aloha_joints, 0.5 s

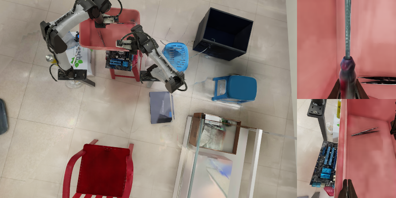R joints 37 50 47 -48 -28 -48, 141 -104 208, 16 71 -68, 97 0 23, 3. L joints -45 112 106 -73 -13 44, 319 46 179, 30 3 -95, -95 -4 -30, 22. Camera -250 -202 1093, 6 -7 -100, 0 -100 7
[-0.784, 1.948, 1.849, -1.278, -0.232, 0.760, 0.24, 0.648, 0.865, 0.819, -0.840, -0.489, -0.843, 0.03]

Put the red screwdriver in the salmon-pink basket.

[-0.786, 1.924, 1.657, -1.036, -0.247, 0.752, 0.00, 0.648, 0.865, 0.819, -0.840, -0.489, -0.843, 0.00]
